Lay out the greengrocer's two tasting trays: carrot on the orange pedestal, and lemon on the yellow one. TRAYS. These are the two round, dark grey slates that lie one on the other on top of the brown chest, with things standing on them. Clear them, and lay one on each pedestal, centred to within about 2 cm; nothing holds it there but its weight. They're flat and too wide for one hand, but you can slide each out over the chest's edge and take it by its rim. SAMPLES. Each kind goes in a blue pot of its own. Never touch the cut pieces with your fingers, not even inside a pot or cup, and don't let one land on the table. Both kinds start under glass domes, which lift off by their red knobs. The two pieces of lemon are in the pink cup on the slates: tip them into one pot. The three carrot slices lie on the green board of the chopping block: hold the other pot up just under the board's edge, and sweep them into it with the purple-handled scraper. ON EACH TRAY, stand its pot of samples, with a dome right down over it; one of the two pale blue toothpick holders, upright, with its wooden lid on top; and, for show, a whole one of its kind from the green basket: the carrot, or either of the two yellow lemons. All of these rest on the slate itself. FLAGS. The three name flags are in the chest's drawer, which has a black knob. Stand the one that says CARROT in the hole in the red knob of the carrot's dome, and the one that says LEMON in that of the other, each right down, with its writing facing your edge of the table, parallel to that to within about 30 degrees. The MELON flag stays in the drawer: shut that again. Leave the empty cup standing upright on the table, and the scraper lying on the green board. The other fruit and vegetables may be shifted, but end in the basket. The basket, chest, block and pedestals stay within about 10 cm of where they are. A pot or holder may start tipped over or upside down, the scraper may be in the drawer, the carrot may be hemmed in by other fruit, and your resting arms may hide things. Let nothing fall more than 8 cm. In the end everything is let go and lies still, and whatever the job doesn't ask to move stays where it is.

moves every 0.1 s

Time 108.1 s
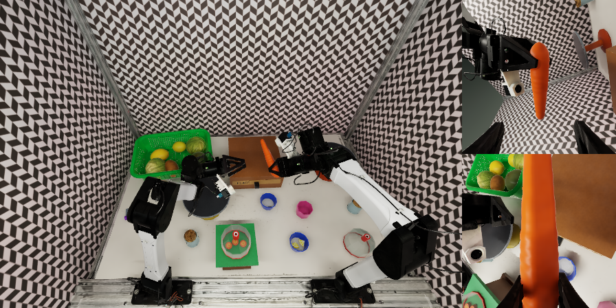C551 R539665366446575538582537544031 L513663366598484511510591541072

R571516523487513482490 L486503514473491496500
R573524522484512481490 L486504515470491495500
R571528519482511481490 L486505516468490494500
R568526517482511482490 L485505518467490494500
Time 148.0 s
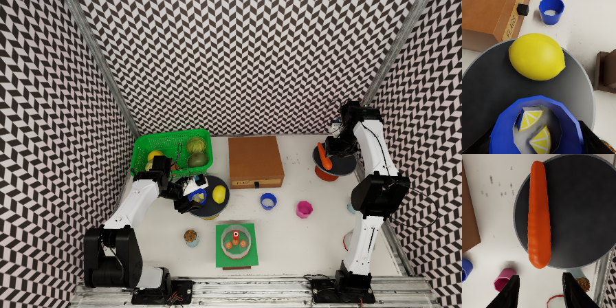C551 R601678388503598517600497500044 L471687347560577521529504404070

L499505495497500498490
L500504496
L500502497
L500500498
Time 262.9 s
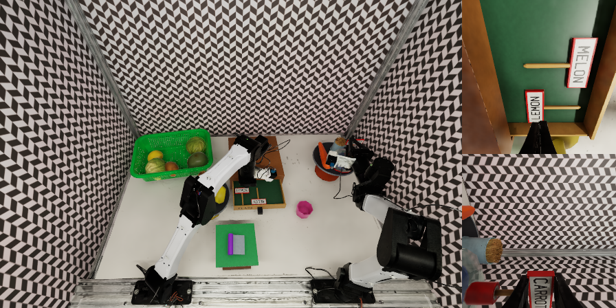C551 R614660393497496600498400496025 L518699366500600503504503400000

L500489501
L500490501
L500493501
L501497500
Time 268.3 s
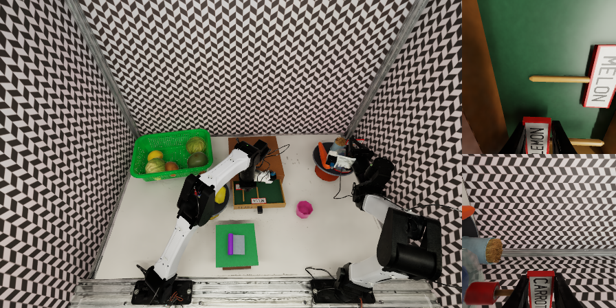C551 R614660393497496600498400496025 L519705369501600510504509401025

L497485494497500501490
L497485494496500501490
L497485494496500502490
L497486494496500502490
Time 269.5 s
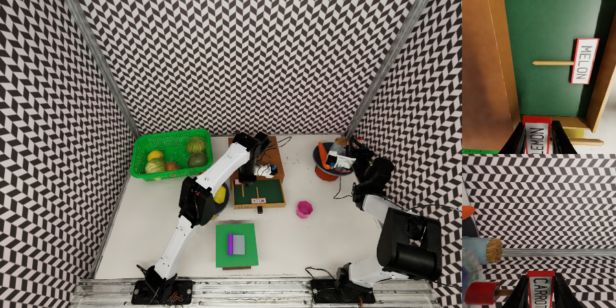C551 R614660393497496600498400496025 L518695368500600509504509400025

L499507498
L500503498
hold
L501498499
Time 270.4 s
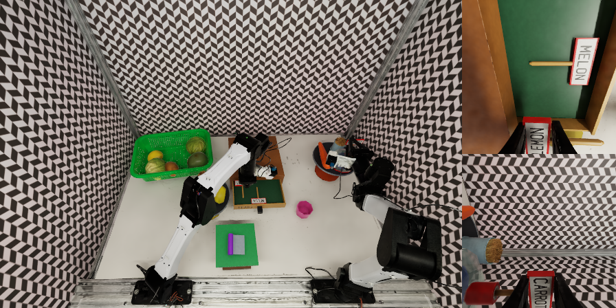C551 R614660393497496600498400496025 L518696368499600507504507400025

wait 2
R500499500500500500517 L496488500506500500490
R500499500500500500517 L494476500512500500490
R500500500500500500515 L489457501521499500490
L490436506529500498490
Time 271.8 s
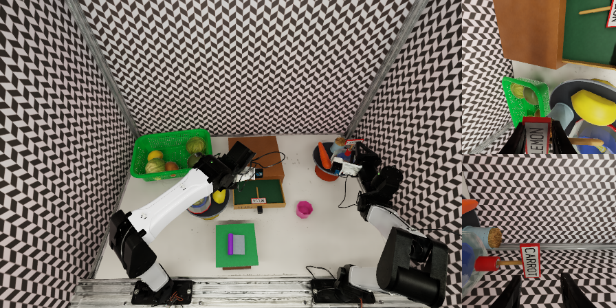C551 R615656382499494600498400494040 L499660359498572569500569428025

R489499470494503506500 L475447504537498498490
R484507468490506512500 L477452502535497498490
R476512465485511519500 L478455500533497497490
R472517464481515523500 L479456498531497497490
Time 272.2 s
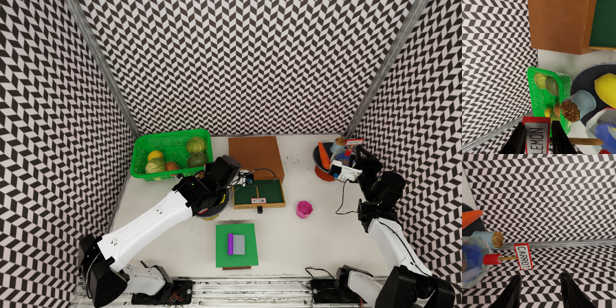C551 R607651372501498600507400498040 L491654357499552585498585448025

R471527466477519527460 L480459497529497496490
R475534468474523528460 L481461496527497496490
R478535471473526528482 L482465494526497496490
R480532472474528527500 L482467493524497496490
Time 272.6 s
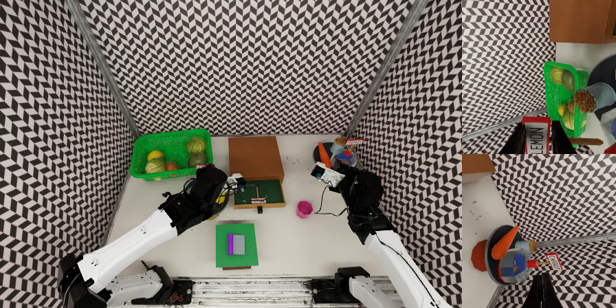C551 R590657364508522597533407518000 L485650353500535594497594465025

R483530473476529525500 L482469491524497495490
R484530475478529524500 L482470491523496495490
R484531477479528522500 L482472489522496494490
R482530479481527521500 L482473489521496494490
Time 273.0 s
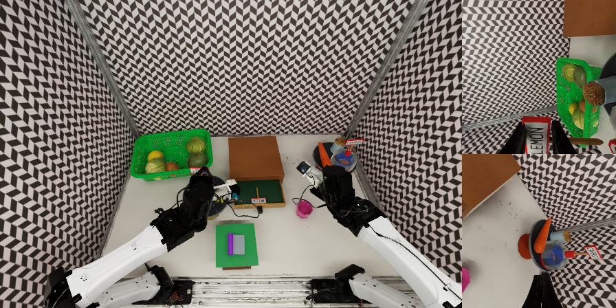C551 R579665359518548586557424531000 L481649350500520598496598480025

R479528480483526521500 L483474489520496494490
R476528481484526522500 L484476489519496494490
R475528482485525521500 L486477490517497494490
R475528483486523520500 L486479490515497494490
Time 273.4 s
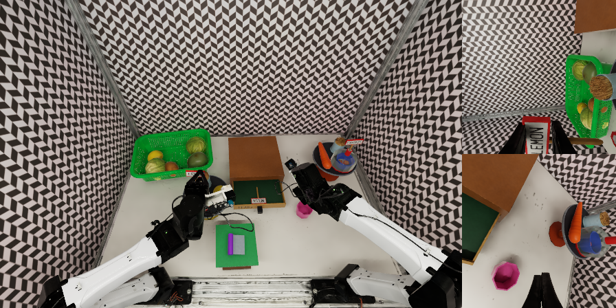C551 R567674356521567571577443530000 L478648346501508600495600492025

R475528483486522520500 L487483491514497493490
R472529483486520520500 L488489492512497493490
R469530483486518521500 L490497494510497494490
R466531483486517520500 L490500495509497494490
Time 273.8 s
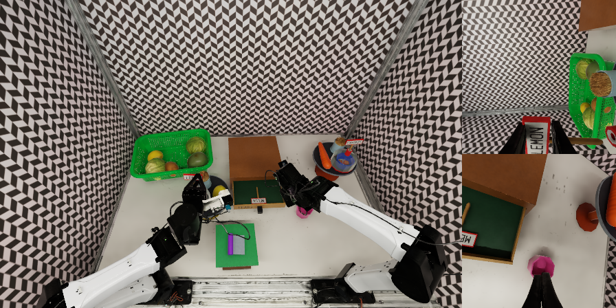C551 R557684352519580557590462522000 L476651345501502600495600498025

R465533482486517520500 L492494496508497493490
R463534483486516520500 L492487496508497492490
R462537481486516521500 L493481497508497492490
R461538481486516521500 L493482497507497493490
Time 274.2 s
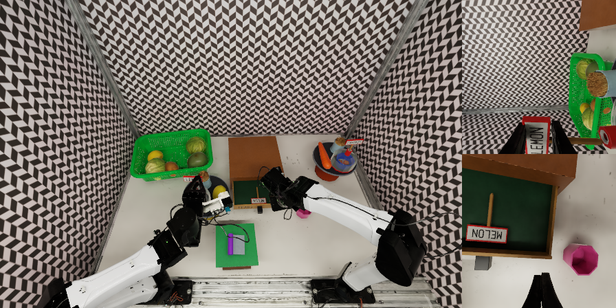C551 R546696347511590542598482512000 L476652344501500600496600500025

R468543486490513518500 L493485497506497494490
R477550489492510513500 L494487497505497494490
R488542503495506507500 L494489498504498495490
R492527516498503504500 L496492499503498496490
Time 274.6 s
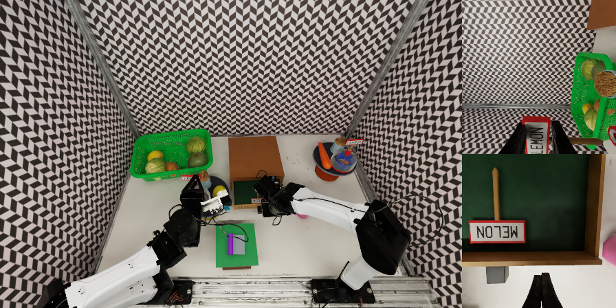C551 R539709345505594533600494504000 L475649344499496600500600504025

R494511529501502504500 L498496500
R497502535502501503500
R496497538502499502500
R496496538502498501500 L501503500
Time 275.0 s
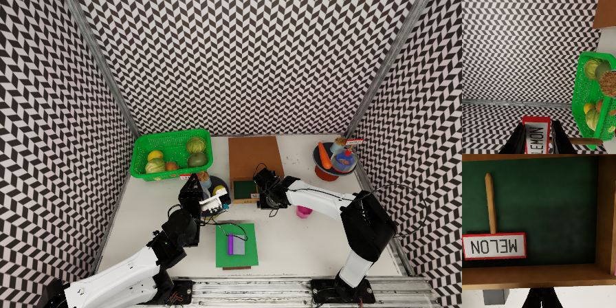C551 R539712355503595532600497500000 L474648344497494600502600506025

R497496536502497500500 L502503500
R497497533502496500500 L501502500
R498498530501496499500 L501502500
R499498529501497499500
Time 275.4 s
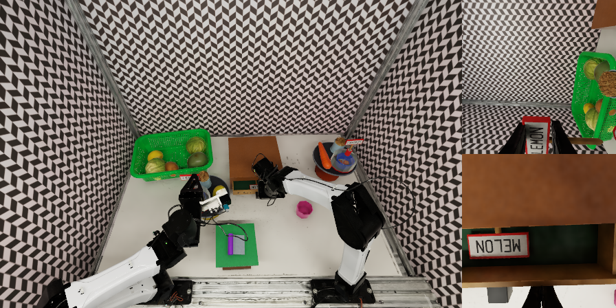C551 R537711365502594533600498500000 L474648344497494600502600506025

R500498527501497499500
R501499525500497498500
R501499520500497498500
R501499517500497498500
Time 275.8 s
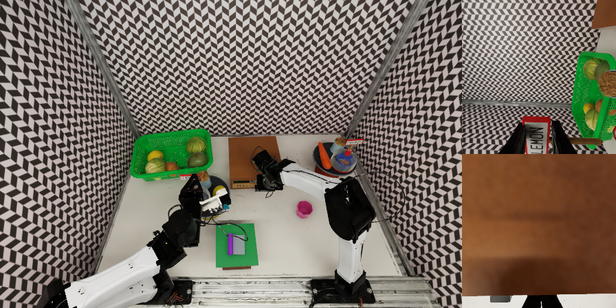C551 R537711373502594534600498500000 L474648344497494600502600506025

R502499513500497498500
R502499513
R502499515
R502499516
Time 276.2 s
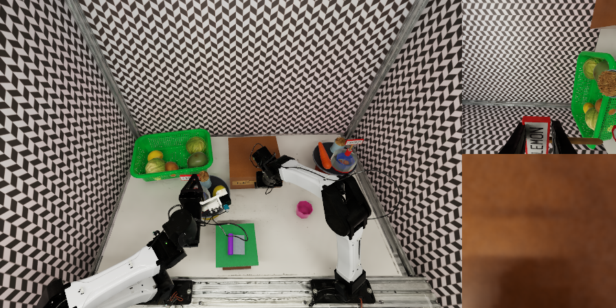C551 R537711376502594533600497501000 L474649344497495600501600505025

R502500512
R501499512
R501499513503499500500
R501499513503499500500
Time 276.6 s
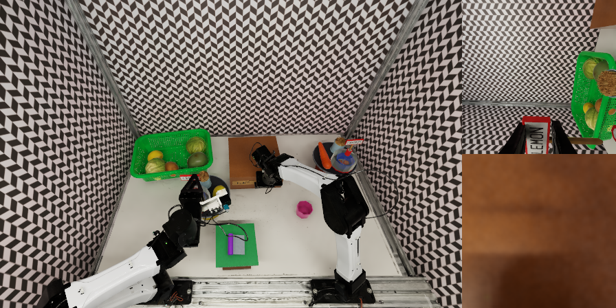C551 R537711376503595530600496502000 L474649344497495600501600505025

R501500513504500500500
R501500513504500500500
R501499513504500500500
R501500513504500500500
R502494499504500500500 L501502501
R502488486504500501500 L501504502
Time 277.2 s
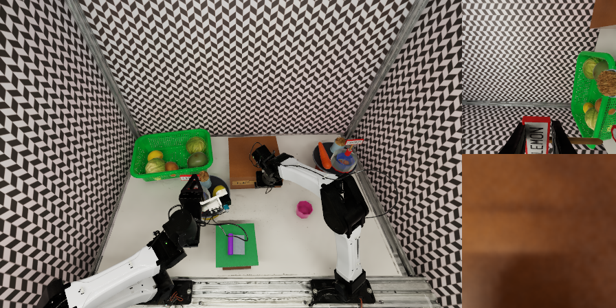C551 R537712376503595530600496503000 L474649344497495600501600505025

R502487482504500501500 L501504503
R504475473503500500500 L502503503501500500490
R501465468503500500500 L502502504
R502469470 L502501503
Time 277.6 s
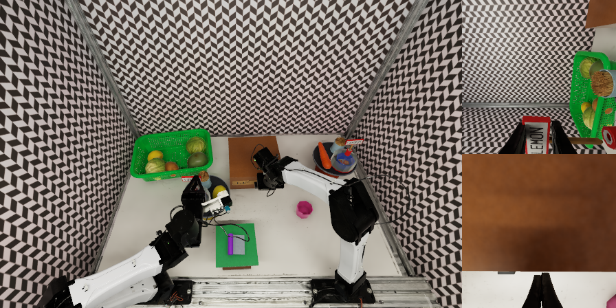C551 R536706371500594534600499503000 L475652344498497600499600503025

R506470471500501498540 L501498502
R510473473499502496540 L500495501
R512474473498502496540 L500497501
R510471475498501496540 L500499501
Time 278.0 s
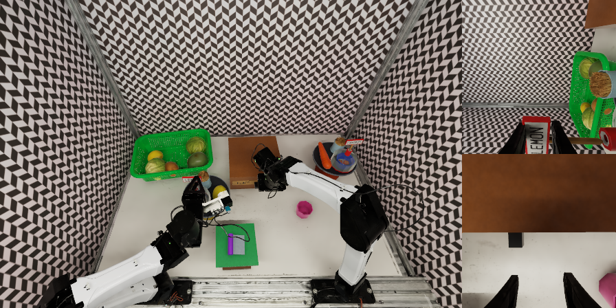C551 R536699365500594534600499503056 L475653344498496600499600504025

R509472479499501497534 L500501501
R507478484500501497515 L501502502
R507485487 L501503502
R507490489 L501505502
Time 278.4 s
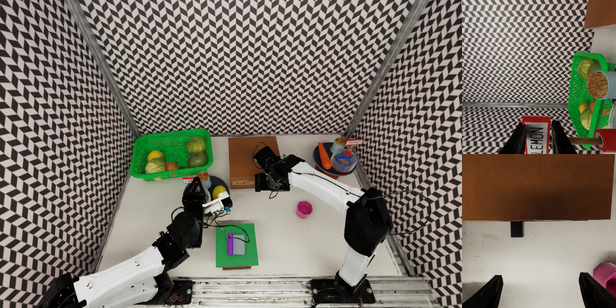C551 R537695363501594533600498503080 L475654344498496600500600504025

R506490491 L500508502
R506490492 L500507502
R505490492 L500508502
R504490493 L500505502
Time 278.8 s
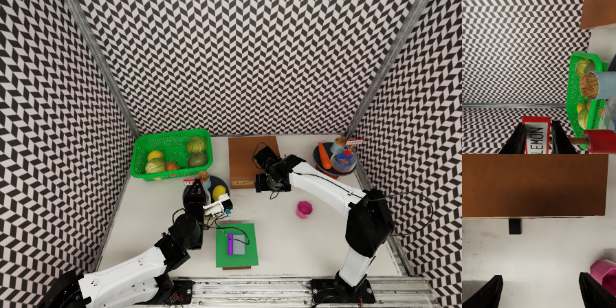C551 R538694362502594534600497502080 L475658344498496600499600504025

R503493495 L500505502
R502498498 L499504502
L499501502
L500501502
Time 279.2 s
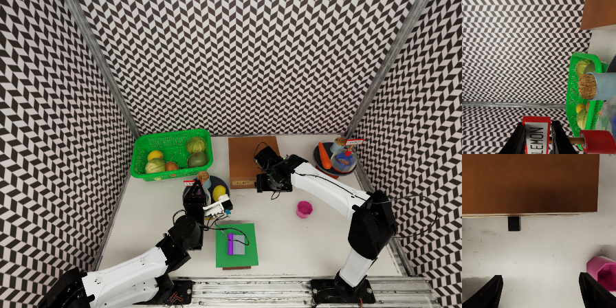C551 R538692361503594534600496502080 L475658344498495600501600505025

L500502502
L500502502
L500502502
L500502501
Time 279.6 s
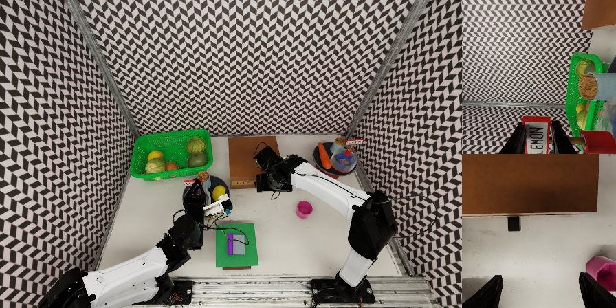C551 R538692361503594534600496502080 L475658345498494600501600506025

hold
hold
hold
hold
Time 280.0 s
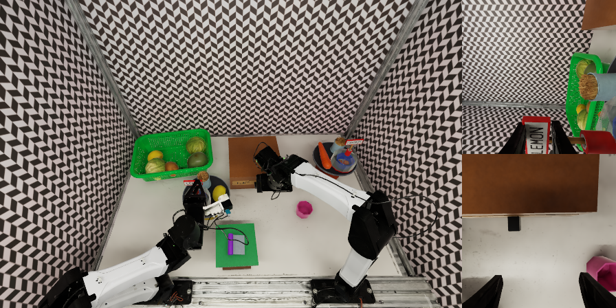C551 R538692361503594534600496502080 L475658345498494600501600506025

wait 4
L500501500499500501517
L500502500499500501517
L500501500499500501515
L499497500
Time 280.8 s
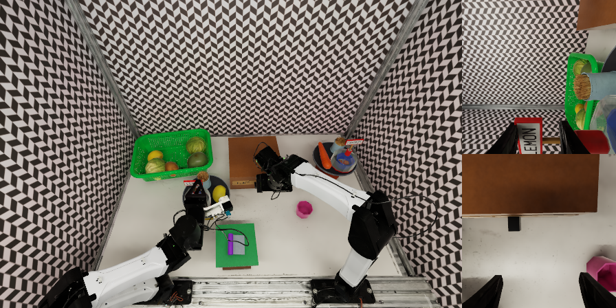C551 R538692361503594534600496502080 L476660345499496600499600504041

L499494500
L499494500
L499495489
L499495479
L498494470
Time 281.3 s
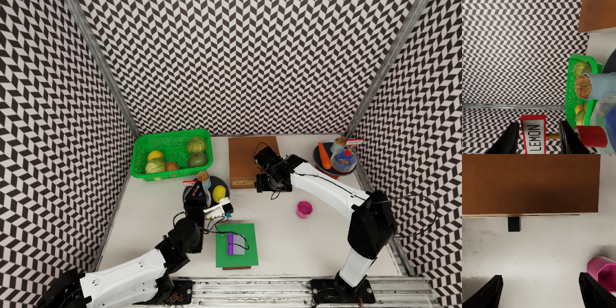C551 R538692361503594534600496502080 L477659341501495600501600505041

L495495468
L493495470499496502500
L492494472498495503500
L491497482498494504500
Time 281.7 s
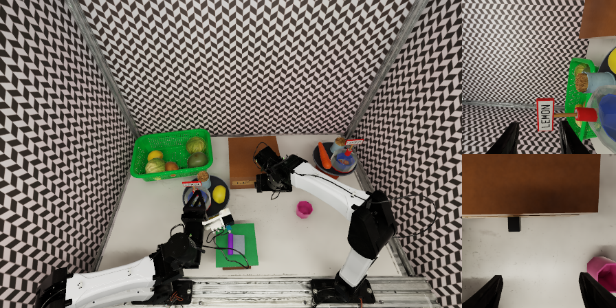C551 R538692361503594534600496502080 L478655331503494600504600506041

L491500491498494504500
L491500498499495503500
L495500499499497502500
L497499499
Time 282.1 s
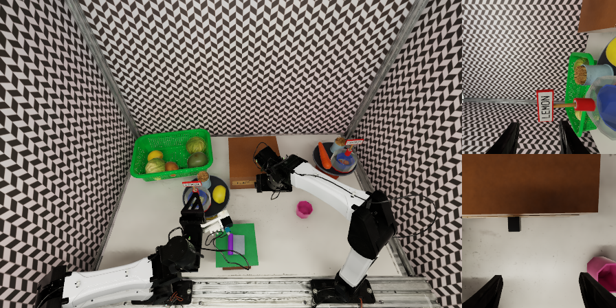C551 R538692361503594534600496502080 L476656330499495600501600505041

L498499499
L499498499
L499497499
L500497500
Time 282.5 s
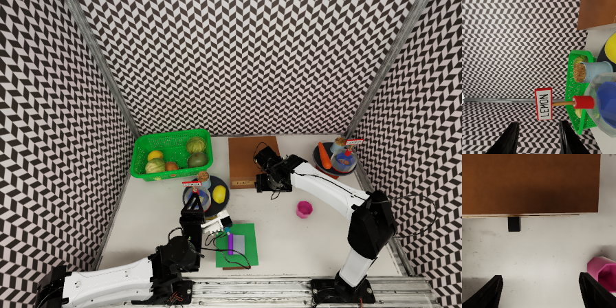C551 R538692361503594534600496502080 L475656330498495600500600505041

L500497500
L501497500
L500497500
L500498500
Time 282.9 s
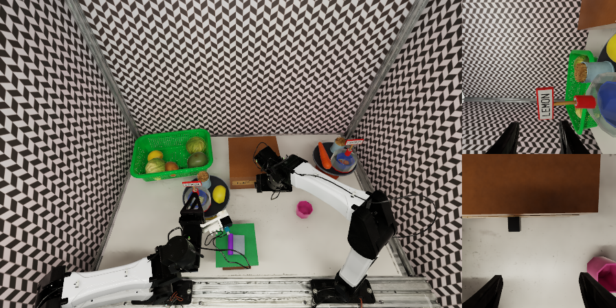C551 R538692361503594534600496502080 L475656330498495600500600505041

hold
hold
hold
hold
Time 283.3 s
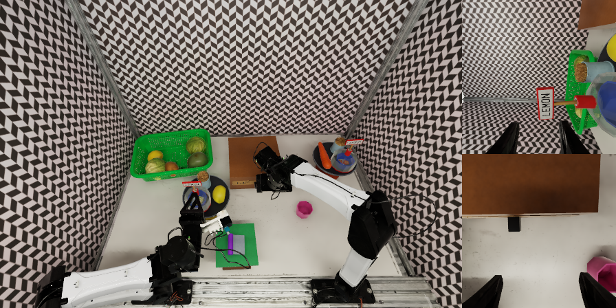C551 R538692361503594534600496502080 L475656330498495600500600505041

hold
hold
hold
hold
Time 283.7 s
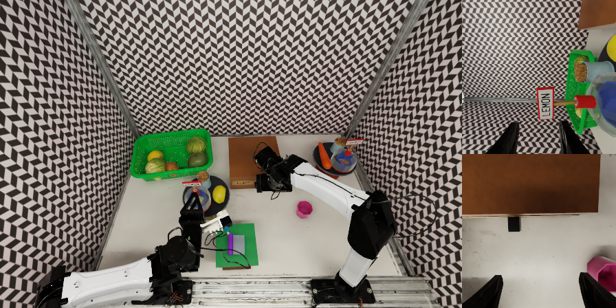C551 R538692361503594534600496502080 L475656330498495600500600505041

hold
hold
hold
hold
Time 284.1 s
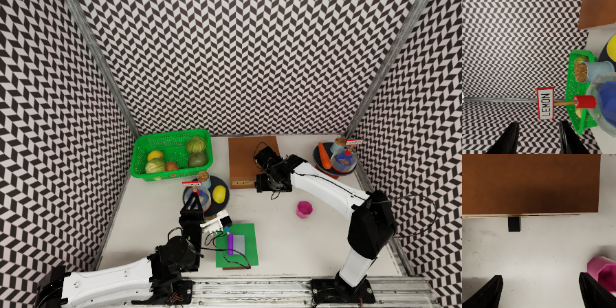C551 R538692361503594534600496502080 L475656330498495600500600505041

done
